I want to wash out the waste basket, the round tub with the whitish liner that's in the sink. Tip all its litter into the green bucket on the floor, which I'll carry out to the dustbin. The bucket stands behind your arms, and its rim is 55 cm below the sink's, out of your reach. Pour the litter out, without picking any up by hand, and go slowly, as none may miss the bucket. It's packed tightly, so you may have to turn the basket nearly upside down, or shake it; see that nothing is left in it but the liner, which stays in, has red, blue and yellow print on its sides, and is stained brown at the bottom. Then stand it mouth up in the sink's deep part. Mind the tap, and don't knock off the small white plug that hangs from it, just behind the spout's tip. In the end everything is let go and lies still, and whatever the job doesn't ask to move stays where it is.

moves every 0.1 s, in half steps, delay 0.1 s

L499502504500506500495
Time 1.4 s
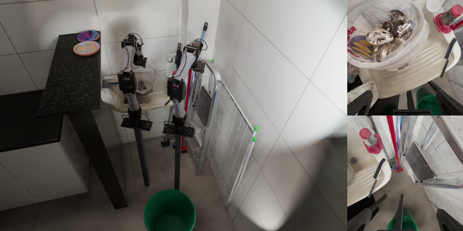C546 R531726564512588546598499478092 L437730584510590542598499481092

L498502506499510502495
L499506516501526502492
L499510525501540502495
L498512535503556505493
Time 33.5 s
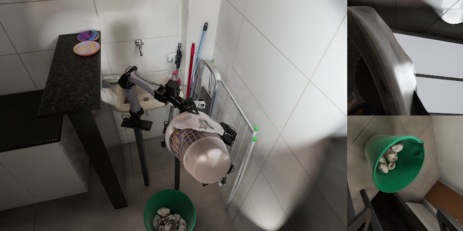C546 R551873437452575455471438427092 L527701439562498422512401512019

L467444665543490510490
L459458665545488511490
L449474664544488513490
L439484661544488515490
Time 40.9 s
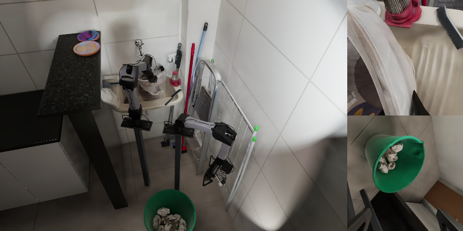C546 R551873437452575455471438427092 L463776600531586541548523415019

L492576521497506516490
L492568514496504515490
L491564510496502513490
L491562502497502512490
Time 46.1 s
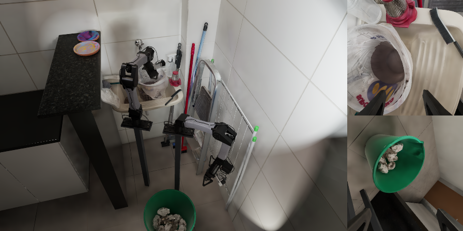C546 R551873437452575455471438427092 L463760597525590536543523413054

L502494501
hold
hold
hold
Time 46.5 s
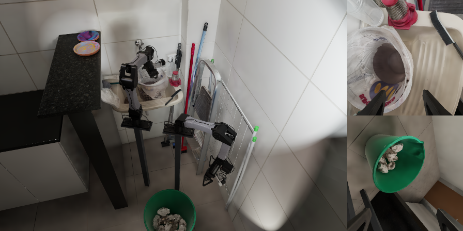C546 R551873437452575455471438427092 L463759597525589537543524413054

hold
hold
hold
hold
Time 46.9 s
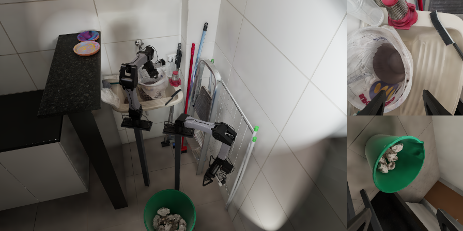C546 R551873437452575455471438427092 L463759597525589537543524413054

hold
hold
hold
hold
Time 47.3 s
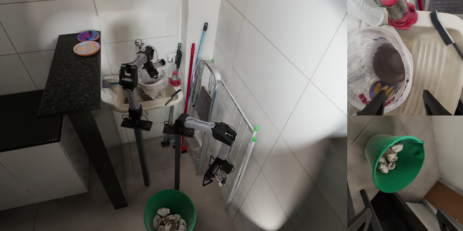C546 R551873437452575455471438427092 L463759597525589537543524413054

hold
hold
hold
hold
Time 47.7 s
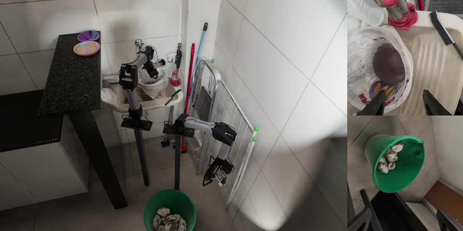C546 R551873437452575455471438427092 L463759597525589537543524413054

done
